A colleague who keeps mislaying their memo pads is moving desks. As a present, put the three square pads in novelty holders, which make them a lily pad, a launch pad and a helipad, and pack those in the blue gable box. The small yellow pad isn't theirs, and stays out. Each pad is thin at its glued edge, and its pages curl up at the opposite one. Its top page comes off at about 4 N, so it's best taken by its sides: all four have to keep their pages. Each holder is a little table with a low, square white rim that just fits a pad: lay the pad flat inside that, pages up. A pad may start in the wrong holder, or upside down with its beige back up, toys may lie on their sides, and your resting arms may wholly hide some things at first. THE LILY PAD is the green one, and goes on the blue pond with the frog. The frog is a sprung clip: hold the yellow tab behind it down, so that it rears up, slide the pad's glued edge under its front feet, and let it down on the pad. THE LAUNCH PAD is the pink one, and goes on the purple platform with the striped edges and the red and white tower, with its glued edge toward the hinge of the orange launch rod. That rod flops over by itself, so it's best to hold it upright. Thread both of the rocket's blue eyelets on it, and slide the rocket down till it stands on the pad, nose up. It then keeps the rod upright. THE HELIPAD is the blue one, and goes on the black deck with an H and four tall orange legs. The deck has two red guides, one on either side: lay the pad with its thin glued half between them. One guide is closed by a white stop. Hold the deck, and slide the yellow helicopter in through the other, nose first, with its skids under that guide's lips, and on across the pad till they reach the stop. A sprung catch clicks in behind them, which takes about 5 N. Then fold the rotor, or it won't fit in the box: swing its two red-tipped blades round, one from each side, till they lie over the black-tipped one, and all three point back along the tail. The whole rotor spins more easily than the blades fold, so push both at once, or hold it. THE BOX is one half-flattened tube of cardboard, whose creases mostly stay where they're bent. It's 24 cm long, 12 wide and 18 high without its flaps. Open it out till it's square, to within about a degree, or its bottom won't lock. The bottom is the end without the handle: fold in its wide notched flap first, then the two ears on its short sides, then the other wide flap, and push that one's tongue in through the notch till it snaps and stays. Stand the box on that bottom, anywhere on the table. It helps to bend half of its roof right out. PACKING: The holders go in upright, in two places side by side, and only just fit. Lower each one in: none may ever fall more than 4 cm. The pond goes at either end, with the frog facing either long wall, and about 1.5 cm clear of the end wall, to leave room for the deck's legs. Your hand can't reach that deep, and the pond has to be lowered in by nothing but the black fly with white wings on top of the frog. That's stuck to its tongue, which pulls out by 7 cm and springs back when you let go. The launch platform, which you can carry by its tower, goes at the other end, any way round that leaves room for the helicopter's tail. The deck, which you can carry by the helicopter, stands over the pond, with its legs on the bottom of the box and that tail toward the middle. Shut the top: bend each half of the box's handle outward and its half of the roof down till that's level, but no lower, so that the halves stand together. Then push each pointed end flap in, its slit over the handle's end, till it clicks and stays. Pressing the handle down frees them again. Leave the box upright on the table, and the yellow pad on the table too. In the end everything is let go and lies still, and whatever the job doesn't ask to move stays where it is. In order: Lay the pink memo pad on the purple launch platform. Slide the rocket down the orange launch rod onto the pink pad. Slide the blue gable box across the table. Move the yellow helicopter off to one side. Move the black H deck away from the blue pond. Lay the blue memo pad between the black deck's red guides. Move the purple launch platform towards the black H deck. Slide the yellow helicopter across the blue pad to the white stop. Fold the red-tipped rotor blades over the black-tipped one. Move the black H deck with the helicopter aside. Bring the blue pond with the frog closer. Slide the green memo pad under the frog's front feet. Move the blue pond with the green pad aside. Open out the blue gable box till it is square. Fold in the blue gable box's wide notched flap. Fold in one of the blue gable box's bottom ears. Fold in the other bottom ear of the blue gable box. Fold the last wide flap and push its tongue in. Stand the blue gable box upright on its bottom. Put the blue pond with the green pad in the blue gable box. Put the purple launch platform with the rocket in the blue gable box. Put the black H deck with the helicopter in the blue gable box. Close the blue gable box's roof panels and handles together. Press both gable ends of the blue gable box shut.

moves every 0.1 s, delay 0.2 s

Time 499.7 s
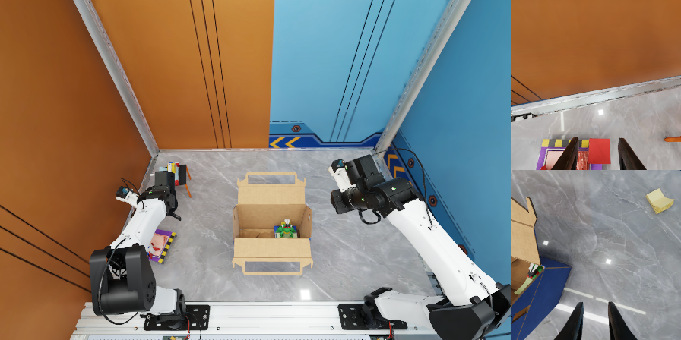C549 R561660356486585550596498530025 L393679357422559519524500597038

R497499497499496501500
R498497497500497501500
R498497498
R498497498
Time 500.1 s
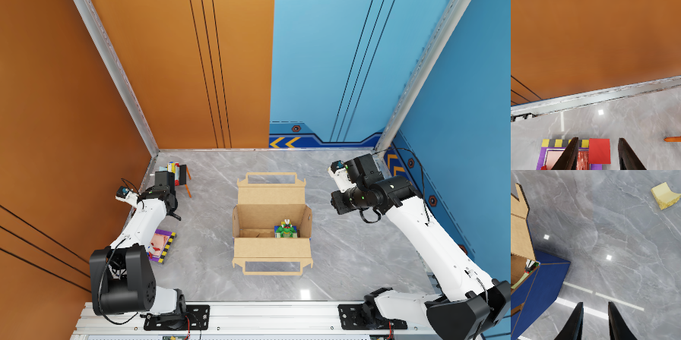C549 R562662356485587547595499532025 L393679357422559519524500597038

R498497498
R498497498
R498497498
R498497498
R499497498
R499497499
R500497499
R500497500
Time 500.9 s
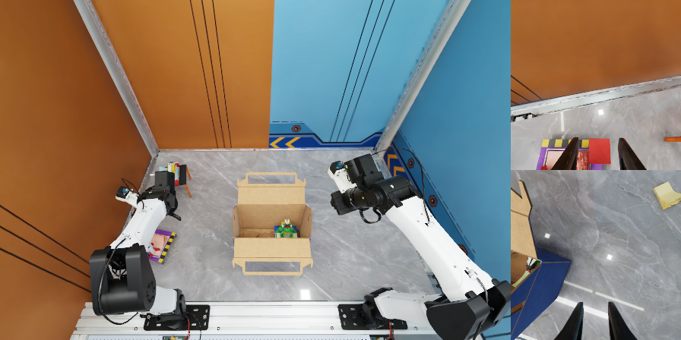C549 R561662356485587546594499534025 L393679357422559519524500597038

R500497500
R500497500 L500500500500499500491
R500497500 L500500500500499500491
R500497500 L500500499500499500482
R500497500 L500499499500499500482
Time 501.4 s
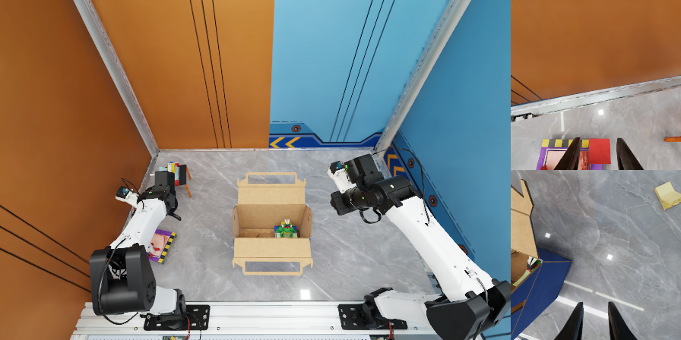C549 R561662355484587546594499534025 L393679357422559519524500597032

R501497500 L500499499500499500484
R500497500 L500499499500500500488
R501497500 L500499499500500500493
R501497500 L500499499500500500493
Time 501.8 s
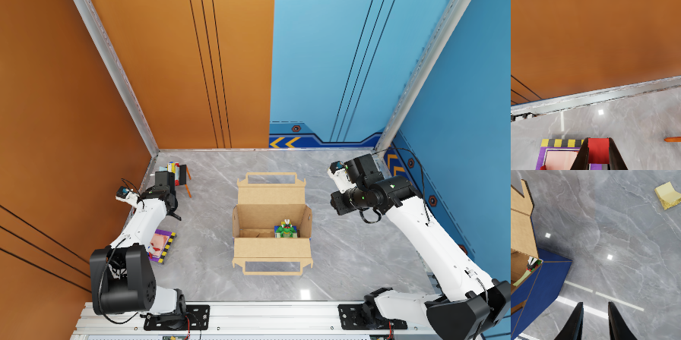C549 R561662355484587546594499534025 L393680357422559519524500597016

R501498500 L500499499500500500493
R500498500
hold
hold
hold
R501498500
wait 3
L501487499
L501475499
L509460498500504500490
L516447499502508500490
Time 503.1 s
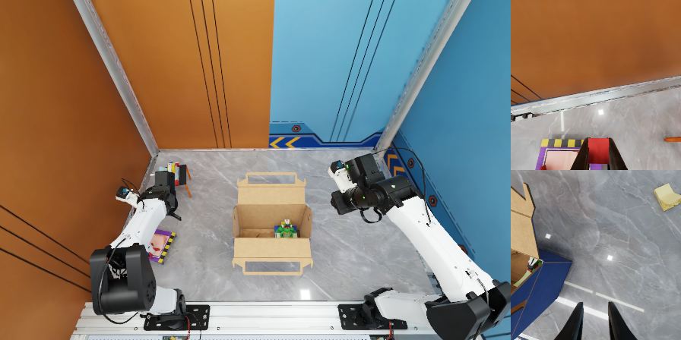C549 R561661356484587546594499534025 L393679357422559519524501597016

L525442496503513500490
L531442495501517501490
L533446493499519501490
L533448493498520501490
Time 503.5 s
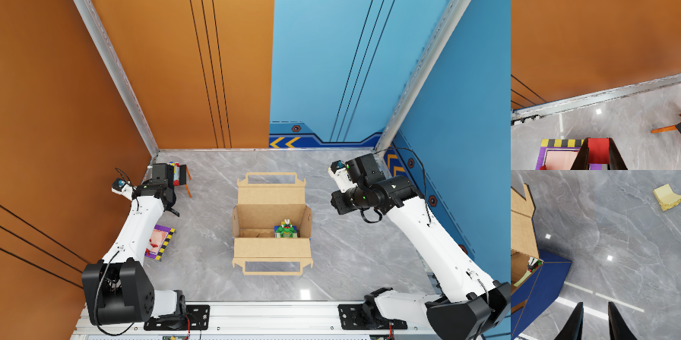C549 R561661356484587547594499534026 L397666356423559525531499595016

L534449493497521501490
L535450492497521501490
L538452491498523501490
L540455490498524501490
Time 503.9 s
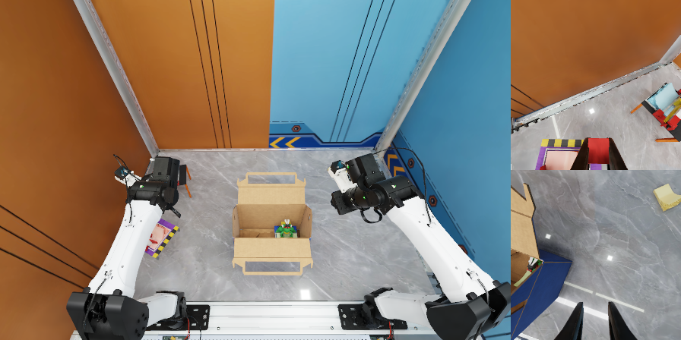C549 R561661356484587547594499534026 L408650355430559541549498587016

L542460488498525501490
L543462489499526502490
L543467489499525502490
L541471489499525502490
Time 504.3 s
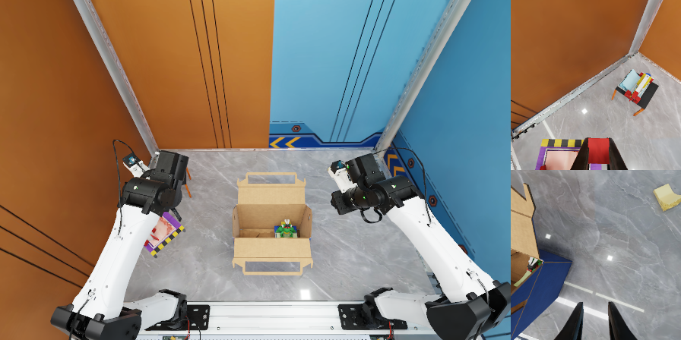C549 R561661356484587547594499534026 L422637353442559557569499572016

L529478492499518501490
L529481493500518501490
L534480493500520501490
L530483495501517500490
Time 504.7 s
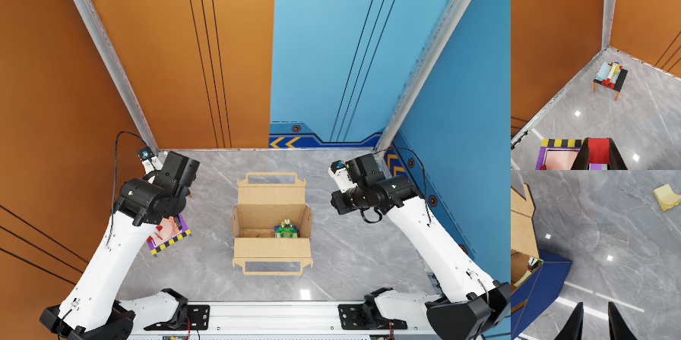C549 R561661356484587547594499534026 L434629350456559568584501554016

L532482495502518500490
L536484495501520500490
L530485496501517500490
L533483496502519499490
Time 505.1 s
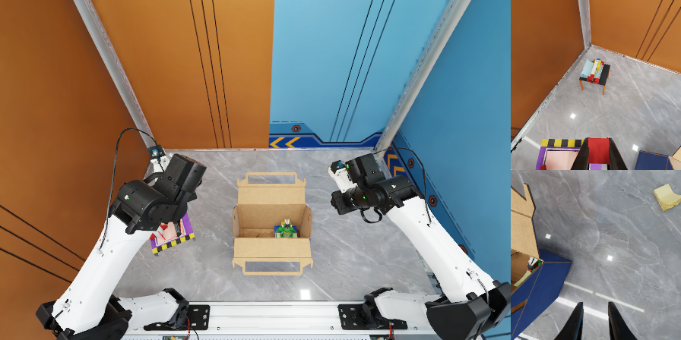C549 R561661356484587547594499534026 L443626348469559575593501537016

L537484496501520500490
L532486497501517500490
L536485497502518499490
L538485496502520499490
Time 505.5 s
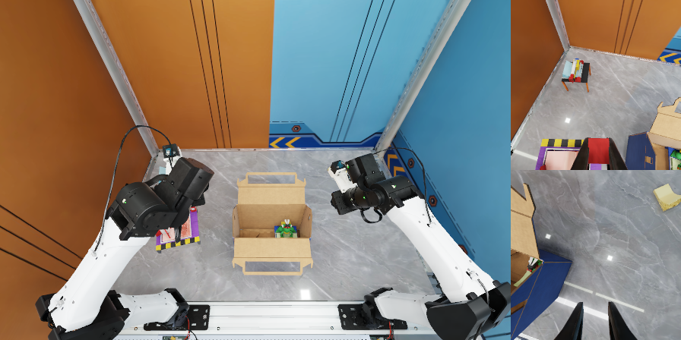C549 R561661356484587547594499534026 L453623346484559579598502519016

L535484496502518499490
L539483498502517498490
L543484499503516498490
L542486499502515498490
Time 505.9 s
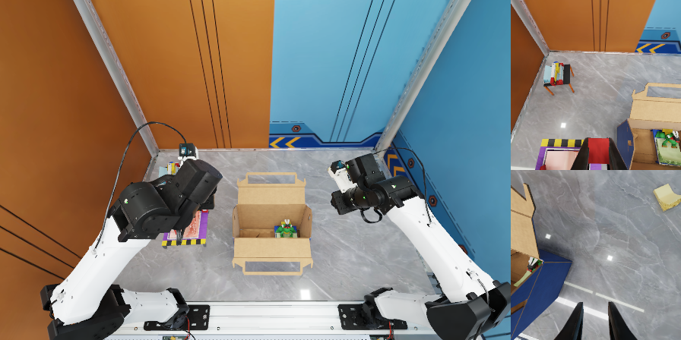C549 R561661356484587547594499534026 L463620344497560580600503502016

L544488500502513498490
L546486501503511497490
L543487501503509496490
L544489502503507496490
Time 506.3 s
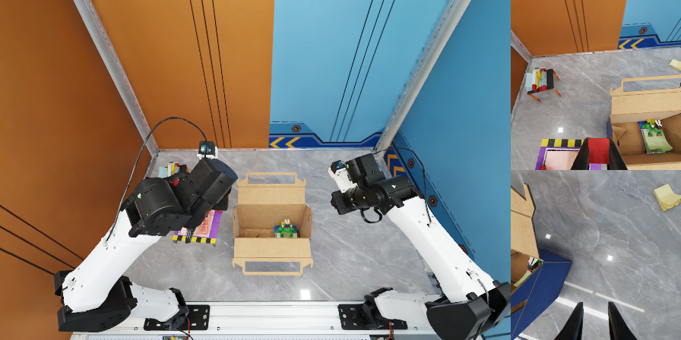C549 R561661356484587547594499534026 L475619343507561579599504488016

L545489503503504496490
L541487503503503495490
L542489504503501495490
L540490504503501496490
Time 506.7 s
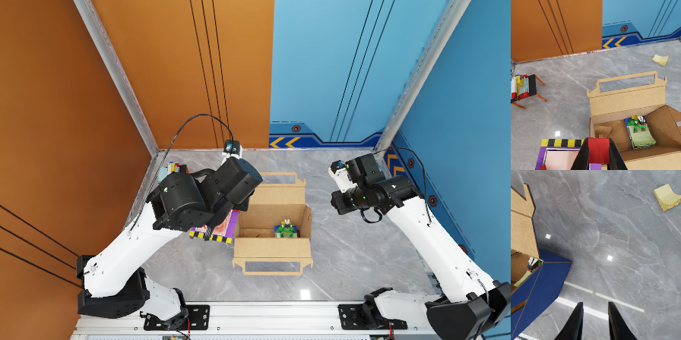C549 R561661356484587547594499534026 L489619343514561578598504479016

L535489503504500496490
L534491503504500497490
L532492502503500497490
L531492503503500497490
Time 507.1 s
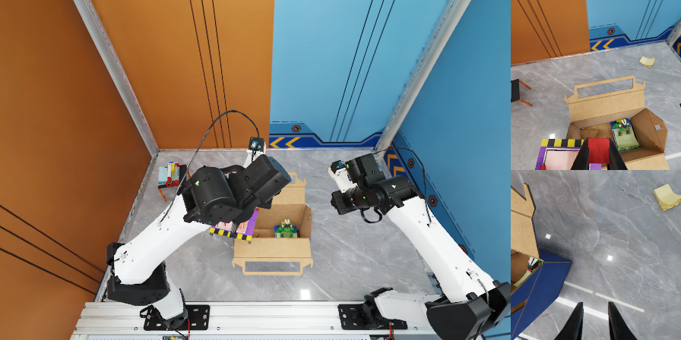C549 R561661356484587547594499534026 L501618344517561577597502476016

L530494504503499498490
L524498505503498499490
L519501506503496499490
L512504507503495499490
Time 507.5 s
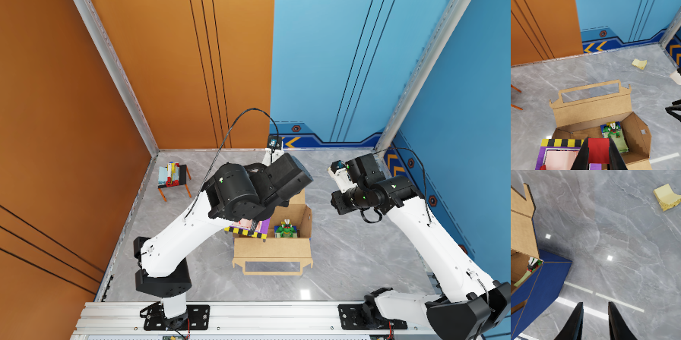C549 R561661356484587547594499534026 L511618346519560578597501475016

L509503508503494498490
L506503509503493497490
L505505511503492498490
L504507513503492498490
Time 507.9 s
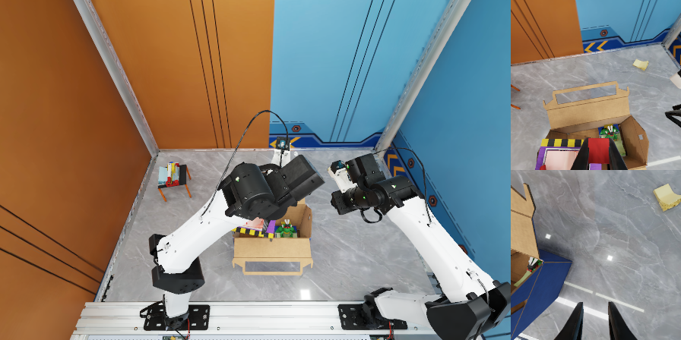C549 R561661356484587547594499534026 L515620347516561578598502479016

L503509513503491499490
L500509515503491498490
L498505515504492497490
L496504514504492497490
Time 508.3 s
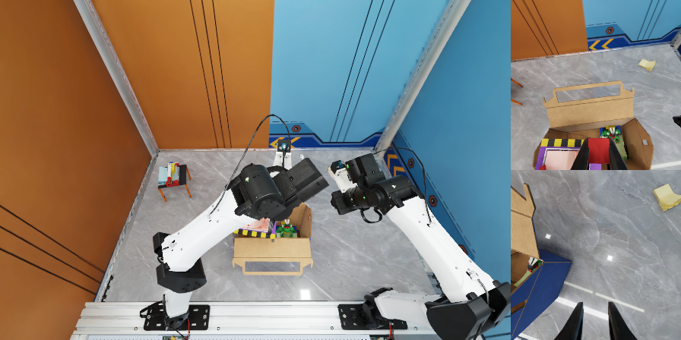C549 R561661356484587547594499534026 L515624349510561578599503484016

L494497512505493494490
L490489510506494492490
L489486509507495493490
L489484508507496493490
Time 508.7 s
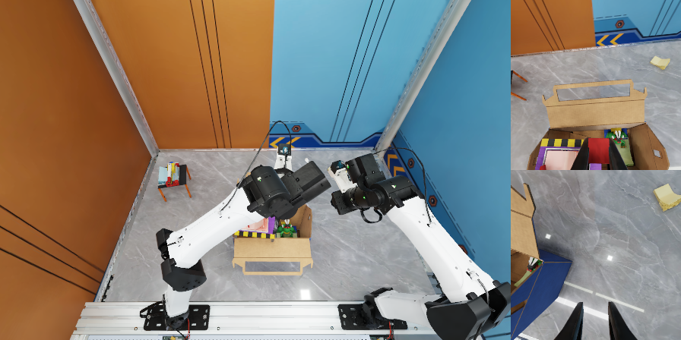C549 R561661356484587547594499534026 L514631353503563578599507490016

L491485507506496493490
L492487507506496494490
L492488507505497495490
L494488506505497495490
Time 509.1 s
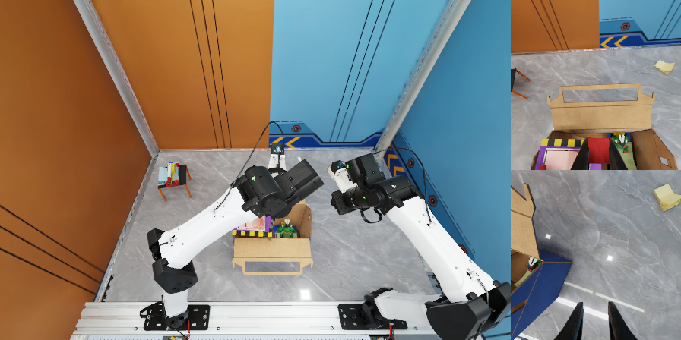C549 R561661356484587547594499534026 L511632354502562578600505494016

L495486504505498495490
L497486503505498495490
L497486502505499496490
L497486502505499496490
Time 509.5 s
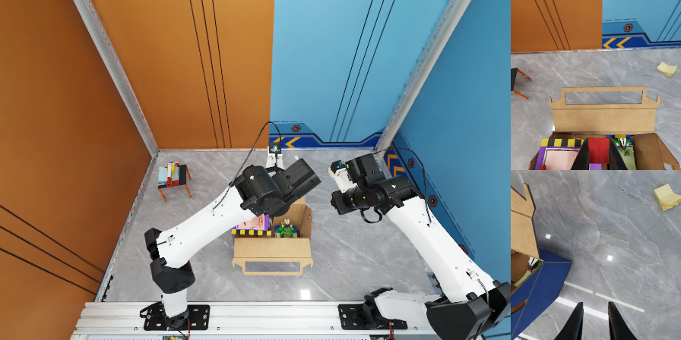C549 R561661356484587547594499534026 L510632356501562579600504495016

L497486502505499496490
L497485502505499496490
L497485502505499496490
L497485502505499497490
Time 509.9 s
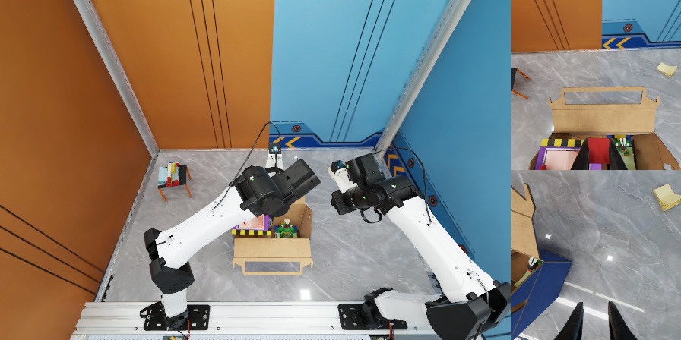C549 R561661356484587547594499534026 L510632356501562579600504495016

L497486501505499497490
L496486501505499497490
L496486502505499497490
L497485502505499497490
L497485502505499496490
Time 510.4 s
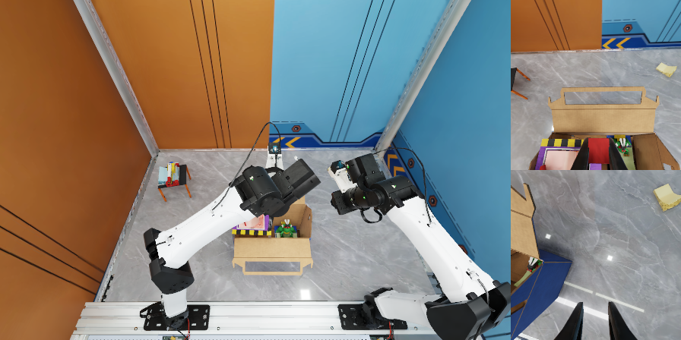C549 R561661356484587547594499534026 L510632356501562579600504495016

L497485502505499496490
L497485502505499497490
L497485502505499497490
L496485502505499497490
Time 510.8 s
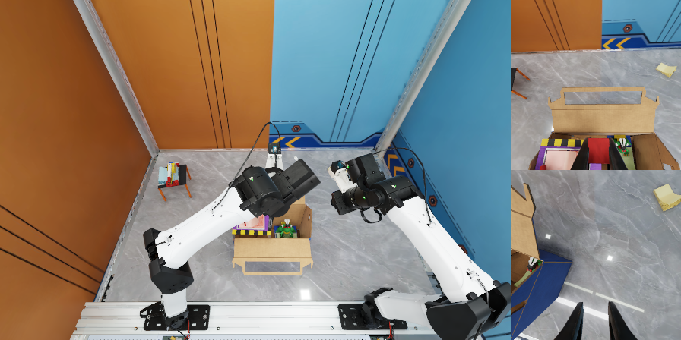C549 R561661356484587547594499534026 L510632356501561579600504495016

L497485502504499497490
L497485502504499497490
L497485501505499497490
L497485501504499497490
L497485501504499497490
L497485501504499497490
L497485501504499497490
L497485501505499497490
L497487501504499497490
L498491501503499498490
L499492501503500498490
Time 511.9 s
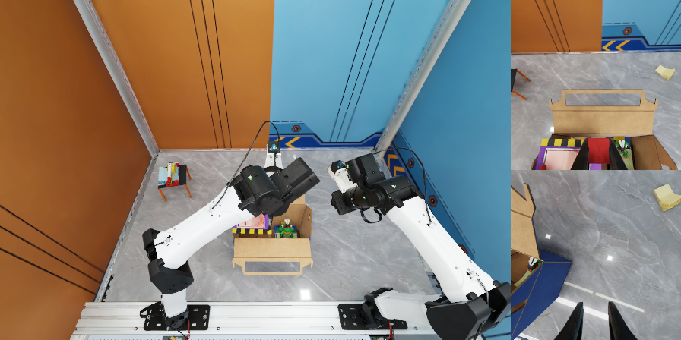C549 R561661356484587547594499534026 L510631356502560580600503496016

L499492501503499498490
L500495501503500498490
L501498500
L501499500
L502501500
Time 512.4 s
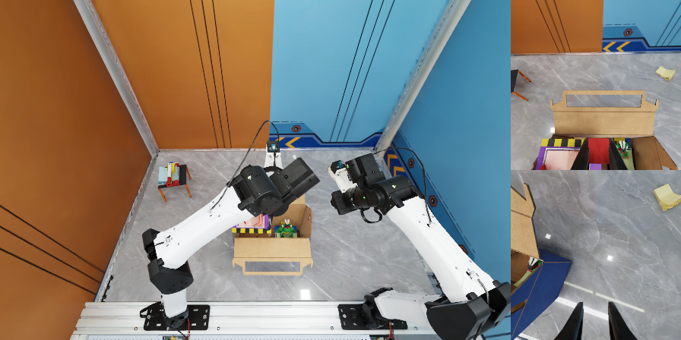C549 R561661356484587547594499534026 L509631356501560580600503496016

L503502501502501499490
L503502501
L503501500
L503500499
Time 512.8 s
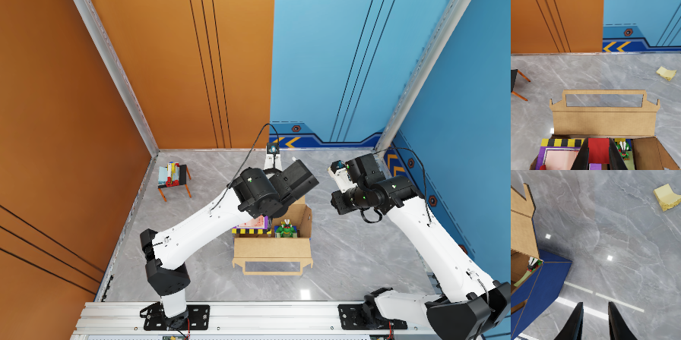C549 R561661356484587547594499534026 L509632356501559580600503496016

L502499499
L502498499
L502498499
L502498499
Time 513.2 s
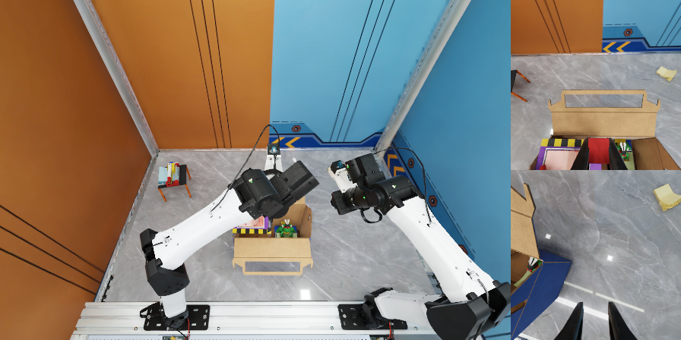C549 R561661356484587547594499534026 L510633357501559581600503496016

L502498499
L502498498
L502498498
L502498499
L501498499
L501498499
L502498499
L502498498
L502498498
L502498499
L501498499
L502498499
L502498499
L502498499
L502498499
L502498498
L502498498
L502498499
L501498499
L502498499
L502498499
L502498499
L502498499
L502498498
L501498499
L501498499
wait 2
L501504500
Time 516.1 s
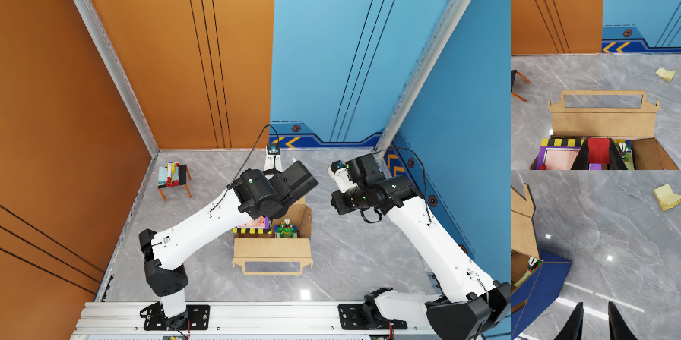C549 R561661356484587547594499534026 L510632357502559581600502496016

L501509500
L501512500
L501512501
L501512501
L501514500
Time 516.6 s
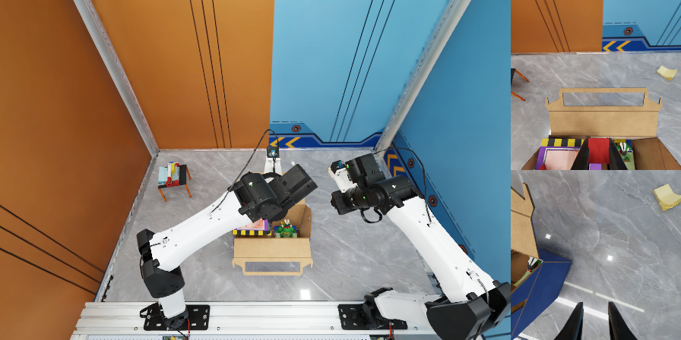C549 R561661356484587547594499534026 L509635356502559581600502496016

L502515500
L502516500
L502517501
L502517500
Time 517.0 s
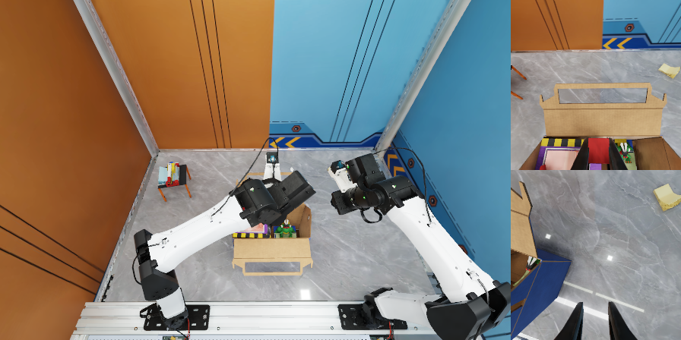C549 R561661356484587547594499534026 L509641356501559581600503496016

L502518500
L502518500
L502518501
L502517501
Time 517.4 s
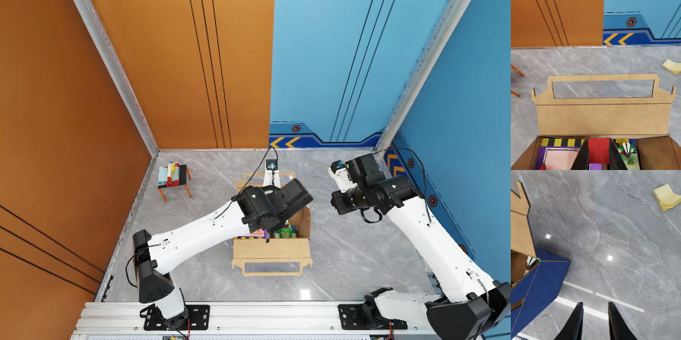C549 R561661356484587547594499534026 L509647356501559581600503496016

L503519501
L503520501
L503522501
L504522501
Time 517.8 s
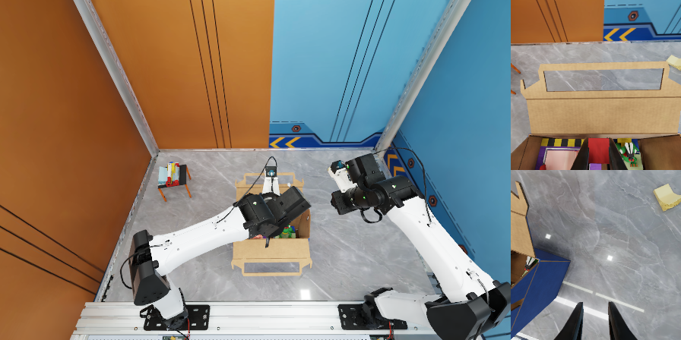C549 R561661356484587547594499534026 L509654356501559581600503496016

L504523501
L504523501
L504522501
L504519501
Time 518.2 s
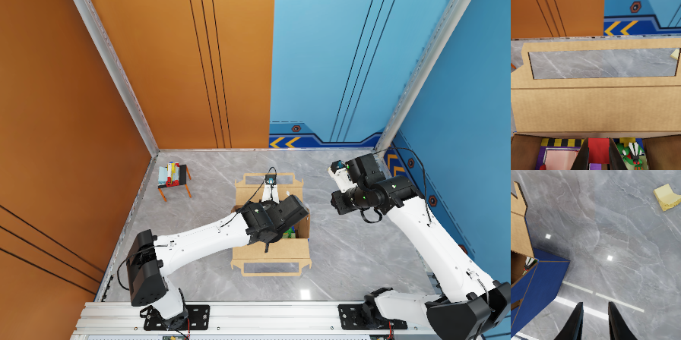C549 R561661356484587547594499534026 L509662356501559581600504496016

L504511501
L504509501
L504509501
L503511501
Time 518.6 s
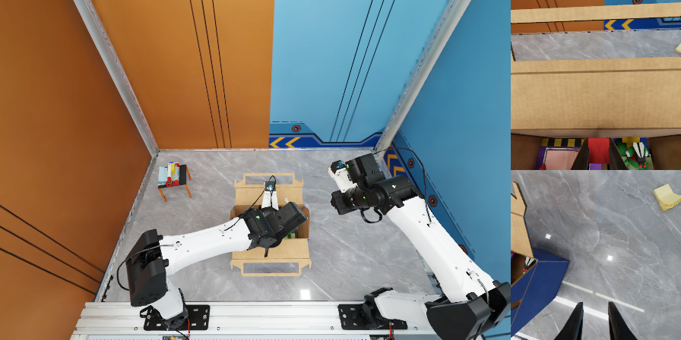C549 R561661356484587547594499534026 L509669356501559581600504496016

L503508500
L503506501
L503507501
L502510500
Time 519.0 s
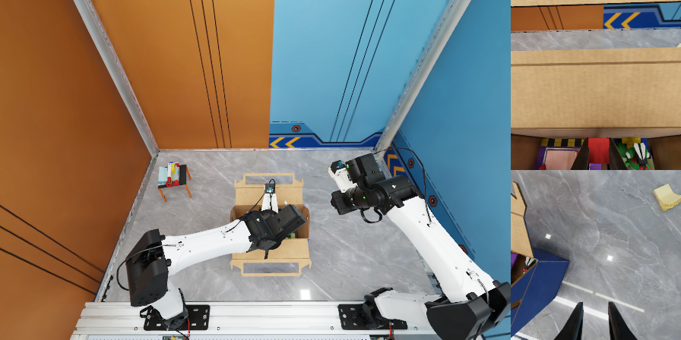C549 R561661356484587547594499534026 L509672356502558581600503496016

L502511500
L502510500
L503506501
L503505501
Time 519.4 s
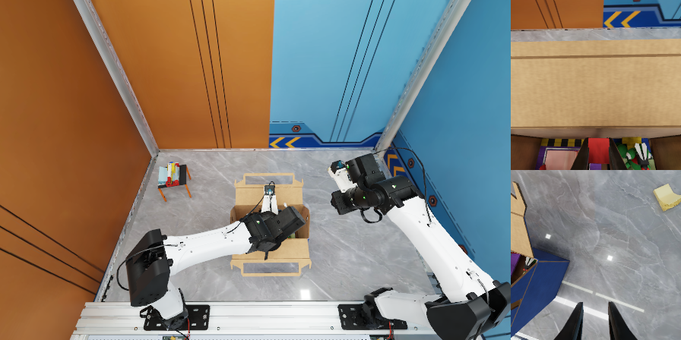C549 R561661356484587547594499534026 L509674356502558581600502496016

L503504500
L502504500
L502504500
L502504500
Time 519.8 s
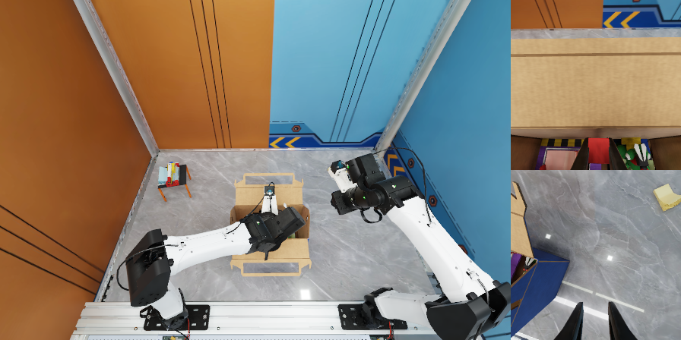C549 R561661356484587547594499534026 L509674356502558582600501496016

L502504500
L502504500
L502504500
L502504500
L502504500
L501504500
L501504500
L501504500
L501503500
L501503500
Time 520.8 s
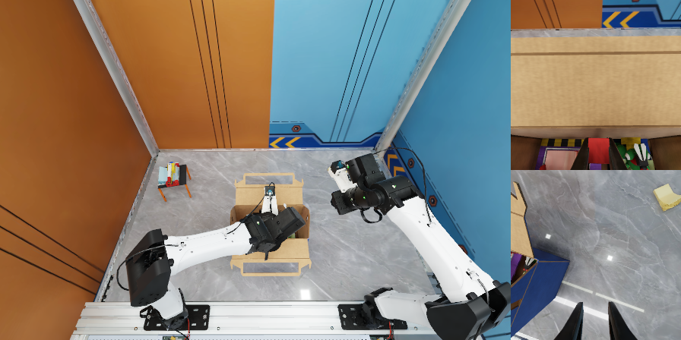C549 R561661356484587547594499534026 L509674356503558582600501496016

L501503500
L501503500
L501503500
L501503500
L500503500
L500502500
hold
L500504500
L500507500
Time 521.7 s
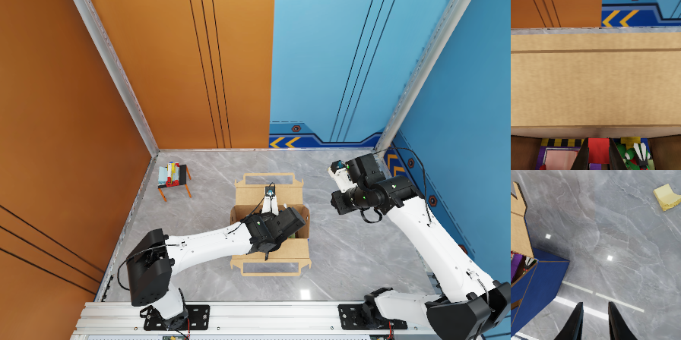C549 R561661356484587547594499534026 L510675356503558581600501495016

L499508500
L499509500
L500508500
L500507500
L500505500
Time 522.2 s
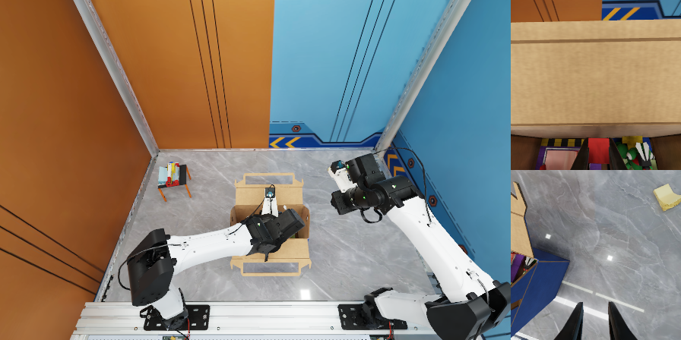C549 R561661356484587547594499534026 L509677356503558581600502495016

L500503500
hold
hold
hold
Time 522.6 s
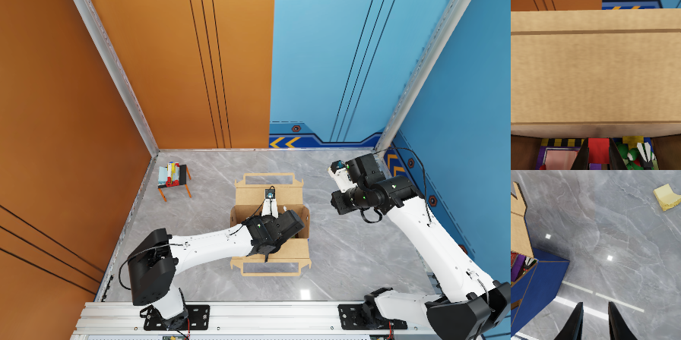C549 R561661356484587547594499534026 L509678356503558581600502495016

hold
L498500500
L496500500
L495500499
L494501499
L494501499
L495501499
L495501499
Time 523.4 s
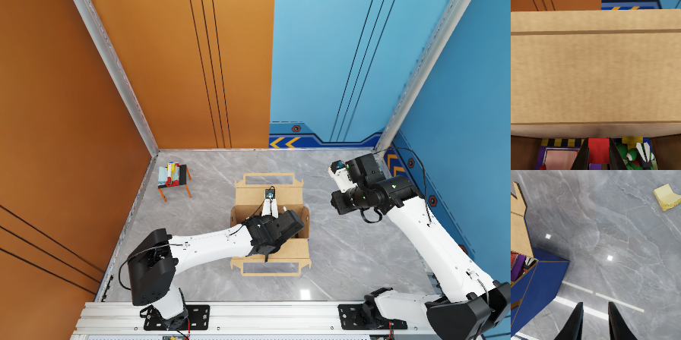C549 R561661356484587547594499534026 L510678356503558581600501495016

L495501499
L494501499
L495501499
L495501499
L495501499
L495501499
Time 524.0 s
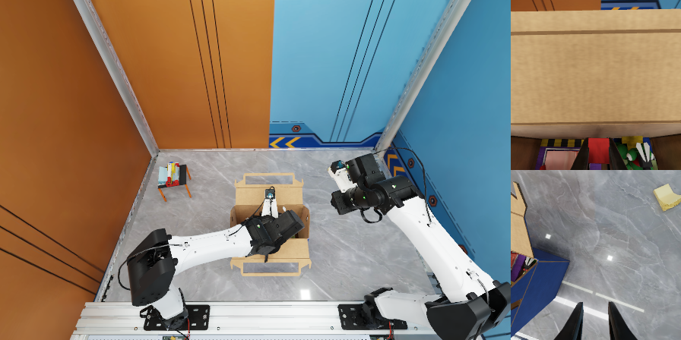C549 R561661356484587547594499534026 L510678356504558582600501495016

L495501499
L495501499
L495501500
L496501500
L497501500
L498500500
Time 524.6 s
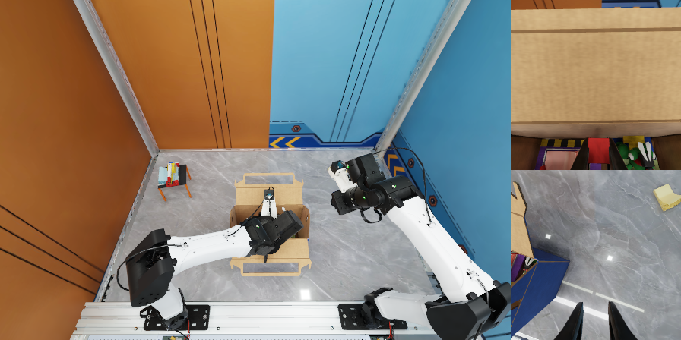C549 R561661356484587547594499534026 L509679356503558581600501495016

L498500500
hold
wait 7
L500500499500500501514
L500500500500500501510
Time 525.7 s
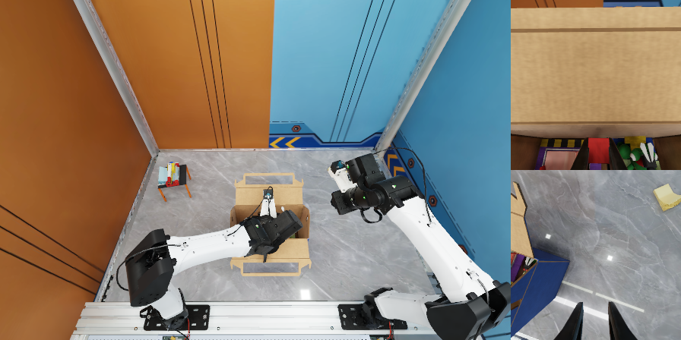C549 R561661356484587547594499534026 L508679356503558581600501496016

L501499500500500500508
L504497501
L505496502
L506496502502500497500
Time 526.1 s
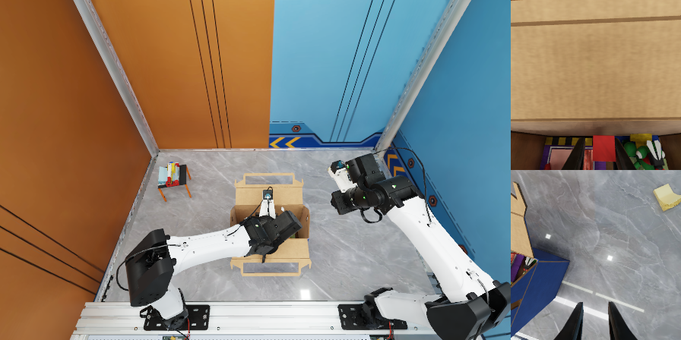C549 R561661356484587547594499534026 L507680356501560580600504496026

L506496502502500497500
L506496502502500497500
L506496502502500497500
L506496502502500497500
L506496502502500497500
L506496502502500497500
L506483500502500497500
L505471499501500497500
L504460498
